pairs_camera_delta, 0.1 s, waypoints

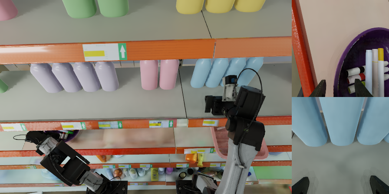R 292 5 689, 0 -36 93, 100 -1 -1, 92. L -529 249 965, -39 14 91, 18 -96 23, 43. Camera 984, -3 -57 -82

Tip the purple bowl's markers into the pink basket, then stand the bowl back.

L: position x=+1 y=+15 z=+24 rotation rx=-5.5 ry=-1.8 rz=+0.3 grip=-1
